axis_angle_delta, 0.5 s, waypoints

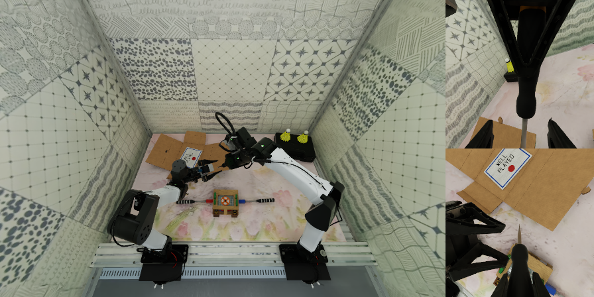R 323 24 246, 33 44 -83, 47 -85 -26, 23. L 331 74 206, 36 -93 -1, -82 -31 -48, 49. Camera -94 53 859, 63 0 -77, 0 -100 0

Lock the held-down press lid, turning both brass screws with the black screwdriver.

right position: -3.0 -0.5 1.5; rotation: -0.48 -0.15 0.86 12.3; gripper: 1.0
left position: -5.0 4.0 -3.0; rotation: 0.66 0.68 -0.32 18.7; gripper: 8.4
